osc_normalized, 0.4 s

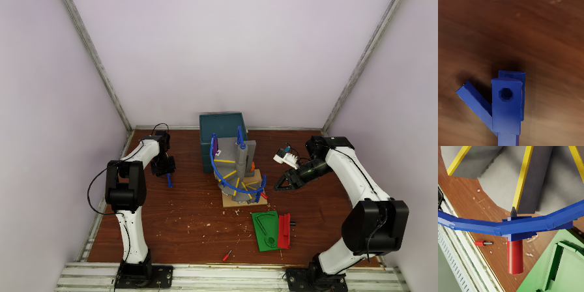R 259 -176 210, -12 72 -69, 50 -55 -66, 34. L 409 292 37, 4 -1 -100, 33 -94 3, 35. Camera -110 35 874, 64 1 -77, 2 -100 0

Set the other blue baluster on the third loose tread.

[0.000, 0.000, 0.000, 0.000, 0.000, 0.000, 0.31, -0.017, -0.001, -0.055, -0.005, 0.025, 0.000, 0.27]
